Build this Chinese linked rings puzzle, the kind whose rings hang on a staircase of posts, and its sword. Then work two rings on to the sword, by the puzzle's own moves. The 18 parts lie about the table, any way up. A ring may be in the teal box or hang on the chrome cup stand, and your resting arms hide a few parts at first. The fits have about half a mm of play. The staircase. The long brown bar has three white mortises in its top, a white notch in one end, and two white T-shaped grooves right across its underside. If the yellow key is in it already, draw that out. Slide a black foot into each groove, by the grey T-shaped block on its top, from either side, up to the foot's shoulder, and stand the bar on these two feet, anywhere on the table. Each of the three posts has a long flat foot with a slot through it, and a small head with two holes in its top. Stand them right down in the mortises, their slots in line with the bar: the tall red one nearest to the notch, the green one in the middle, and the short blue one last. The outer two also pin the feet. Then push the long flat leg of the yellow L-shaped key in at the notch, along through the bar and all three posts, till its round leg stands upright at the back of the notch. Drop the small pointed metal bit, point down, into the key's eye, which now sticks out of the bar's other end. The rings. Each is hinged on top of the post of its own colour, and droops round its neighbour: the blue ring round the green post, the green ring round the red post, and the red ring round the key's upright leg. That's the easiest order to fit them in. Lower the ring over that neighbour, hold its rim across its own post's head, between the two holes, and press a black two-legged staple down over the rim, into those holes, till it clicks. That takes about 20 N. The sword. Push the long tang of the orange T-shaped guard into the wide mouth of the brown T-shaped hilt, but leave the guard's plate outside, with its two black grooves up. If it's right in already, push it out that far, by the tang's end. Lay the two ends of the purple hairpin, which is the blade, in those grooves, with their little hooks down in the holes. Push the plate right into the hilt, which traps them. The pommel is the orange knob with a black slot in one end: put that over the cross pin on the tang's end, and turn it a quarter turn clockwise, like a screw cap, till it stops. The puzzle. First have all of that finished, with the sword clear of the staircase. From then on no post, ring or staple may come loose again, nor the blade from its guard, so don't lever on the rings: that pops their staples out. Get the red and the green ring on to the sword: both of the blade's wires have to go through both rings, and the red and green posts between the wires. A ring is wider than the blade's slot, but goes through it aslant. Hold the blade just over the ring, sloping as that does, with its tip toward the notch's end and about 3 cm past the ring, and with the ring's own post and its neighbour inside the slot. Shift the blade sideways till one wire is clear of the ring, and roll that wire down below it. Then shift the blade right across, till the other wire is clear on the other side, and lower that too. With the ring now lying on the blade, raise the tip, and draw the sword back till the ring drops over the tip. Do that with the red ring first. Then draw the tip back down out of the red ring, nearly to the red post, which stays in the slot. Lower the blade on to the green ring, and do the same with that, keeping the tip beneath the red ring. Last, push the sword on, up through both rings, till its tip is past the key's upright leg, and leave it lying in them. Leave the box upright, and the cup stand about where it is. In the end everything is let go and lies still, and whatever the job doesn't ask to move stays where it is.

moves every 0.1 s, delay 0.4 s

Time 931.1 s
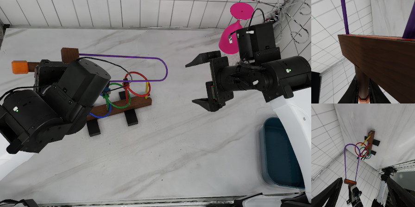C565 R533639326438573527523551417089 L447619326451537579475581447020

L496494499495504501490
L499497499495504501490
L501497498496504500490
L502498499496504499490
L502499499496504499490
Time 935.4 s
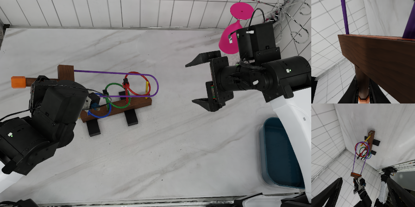C565 R533638326438573527523551417089 L441634325455537581472581448020

hold
hold
L502504499499501501490
L504507498498502501490
L505509500497502502490
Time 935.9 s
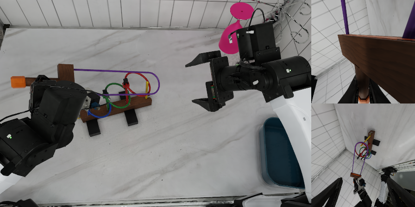C565 R533638326438573527523551417089 L441634325456536582473582450020

L504508501497501502490
L505508502497501502490
L506510503496501503490
L506513504495501504490
L506514504495501504490
L505511503496501503490
L504508502497501502490
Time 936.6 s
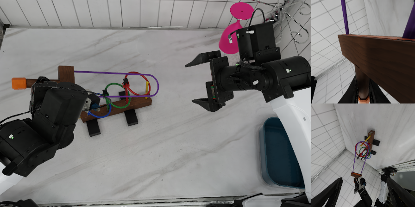C565 R533638326438573527523551417090 L441635325455536582472581449020

L504506501498501502490
L504506501498501502490
L504506501
L504505501
L504504501
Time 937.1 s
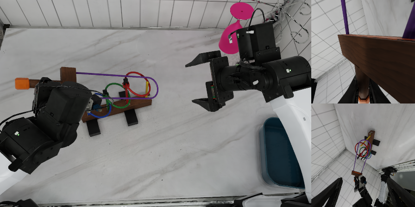C565 R533638326438573527523551417090 L441638326455537581471579447020

L503503501
hold
hold
hold
hold
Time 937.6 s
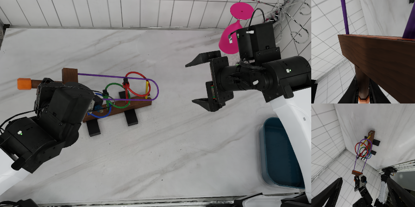C565 R533638326438573527523551417090 L442639326455538581469578446020

L498499503499499500490
L497498507499498500490
L497497510499497500490
L497494511500496500490
L496493508
L495494507500497499490
L494493508501497499490
L494493508501497499490
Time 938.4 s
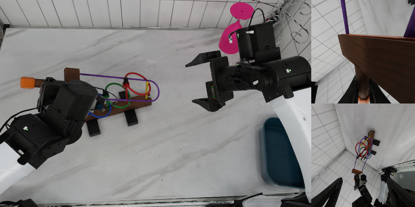C565 R533638326438573527523551417090 L443640328454539580469577444020

L496493509500497499490
L496492509500497499490
L496492509500497499490
L496493505
L496494502
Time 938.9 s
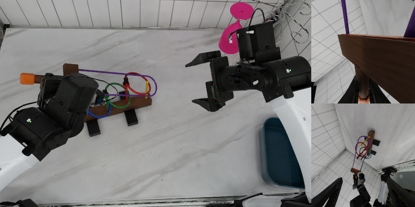C565 R533638326438573527523551417090 L442640331451539578470577443020

L497494501
L497494501
L497494501
L497494501
L497495500
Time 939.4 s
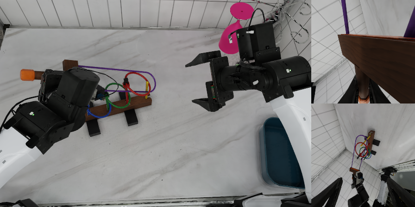C565 R533638326438573527523551417090 L442640333449539577471576442020

L498497500
hold
hold
hold
hold
hold
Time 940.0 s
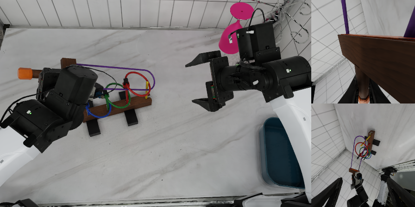C565 R533638326438573527523551417090 L441638333449539576472576442020

L500501502
L500502505500499501490
L501505506499499501490
L503507506498499502490
L503505504
L502505503
L502506502499500501490
L502505502
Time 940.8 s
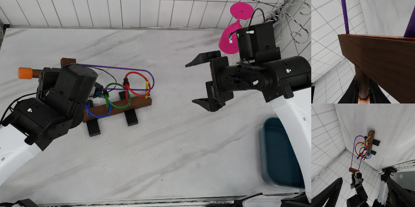C565 R533638326438573527523551417090 L441639334448540576472575441020

L501505502
L501504501
L501503501
L501503501
L501503501
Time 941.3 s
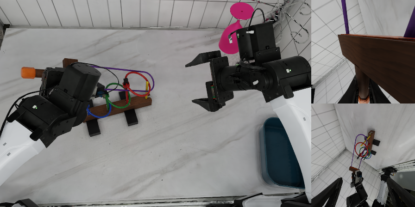C565 R533638326438573527523551417090 L441641335448541575471574439020

L501503501
L501502501
L500502501
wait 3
L499502499
L499502499
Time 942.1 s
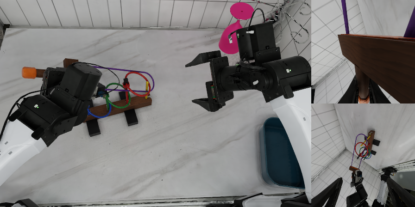C565 R533638326438573527523551417090 L442641335448541575471574439020

hold
hold
hold
hold
L498503495497498499490
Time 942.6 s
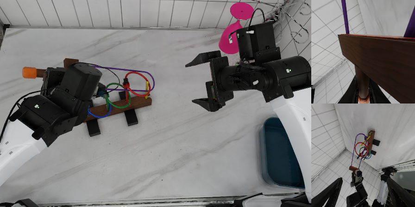C565 R533638326438573527523551417090 L442641335448541575471574439020

L497507492494496496490
L496510488492495494490
L496509487491494492490
L495509486492494490490
L494510486492494489490
L492514487493494487490
L492516488494495486490
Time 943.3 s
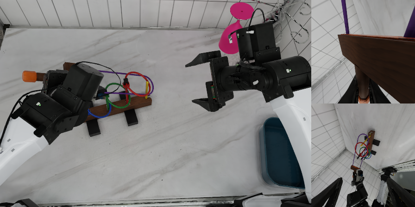C565 R533638326438573527523551417090 L441644334447546571474571435020

L492517490496496485490
L492518490497497485490
L493519490499499484490
L496516493502499483490
L499516496504500482490
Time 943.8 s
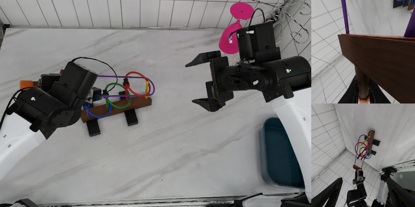C565 R533638326438573527523551417090 L438650330448558563488568428020

L501515498505501482490
L502516500506501482490
L503515501507502483490
L505514503507502483490
L507513504508502483490
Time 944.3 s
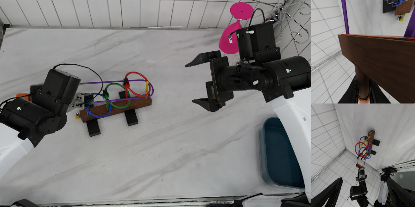C565 R533638326438573527523551417090 L432659326455567559501567426020

L509505506507503486490
L510504506507503487490
L510502506507502487490
L508504504506502487490
L508501504505502489490
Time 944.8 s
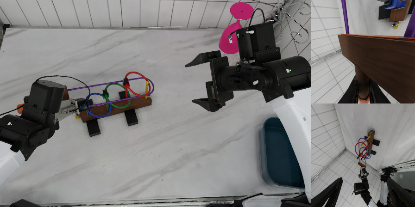C565 R533638326438573527523551417090 L430669325465571562513569428020

L508499504505502490490
L509499505506502490490
L508501504506501489490
L507502504506501489490
L508499504506501490490
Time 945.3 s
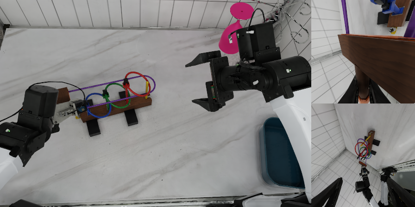C565 R533638326438573527523551417090 L430673325472571564518570431020

L508495505505501491490
L508493505505501493490
L508492505504501493490
L508492504504501494490
L507493503504501494490
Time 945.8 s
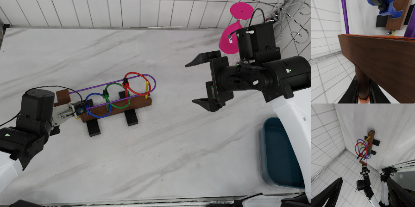C565 R533638326438573527523551417090 L430676325476572565522570432020

L506493503504501495490
L505494503503501496490
L503497502
hold
hold
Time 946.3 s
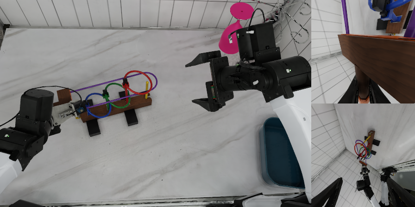C565 R533638326438573527523551417090 L431675326479571567525570433020

hold
hold
L492500498
L486501496500501500490
L481500494
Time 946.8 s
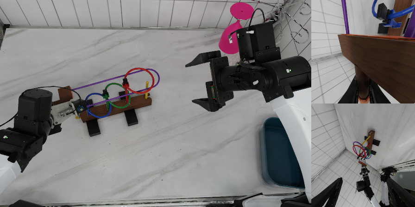C565 R533638326438573527523551417090 L432674326481570569526571435020

L482500493499503502490
L484501493498505503490
L485503492498505503490
L485503491497505502490
L486502490498505502490
L488496492498505505490
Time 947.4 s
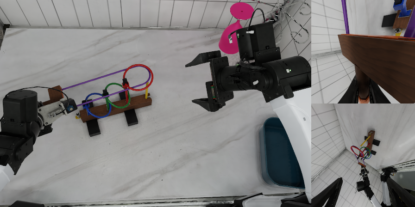C565 R533638326438573527523551417090 L425673325480569569529572437020

L490491492498505507490
L494485493497505510490
L496478494498505512490
L497472496499504514490
L497470496500503515490
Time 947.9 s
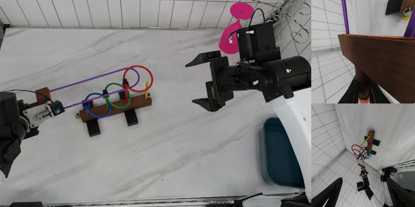C565 R533638326438573527523551417090 L416672322477569569527573437020

L500471497499502516490
L501471497499502516490
L502471497500501516490
L502473498500500516490
L503474498500500516490
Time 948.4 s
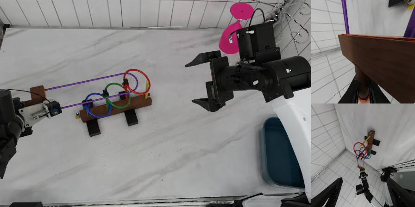C565 R533638326438573527523551417090 L415664322471565570515575436020

L503474498500500517490
L503475498500500517490
L504475498500500517490
L505476498501500517490
L505477497501500517490
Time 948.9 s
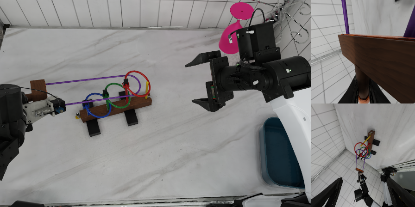C565 R533638326438573527523551417090 L419653322464558573501578438020

L503482495503500516490
L502486494504499515490
L500489494505499513490
L500492493507499511490
L499495493507499510490
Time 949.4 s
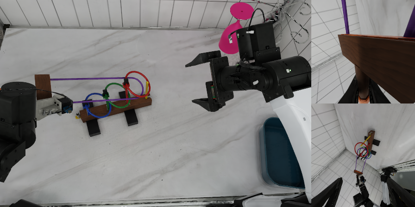C565 R533638326438573527523551417090 L424645323459549577486580441020

L500496493507500510490
L499495496505499508490
L497495498504498507490
L496495499502497505490
L496498499501498505490
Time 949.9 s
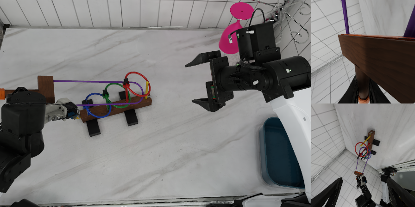C565 R533638326438573527523551417090 L427642321457540581476581447020

L497499499500498505490
L497499498500498504490
L498500498500498504490
L498500499
hold
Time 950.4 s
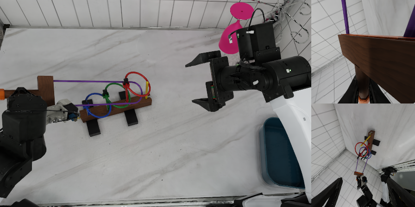C565 R533638326438573527523551417090 L427641320456535582473583450020

hold
hold
hold
hold
hold
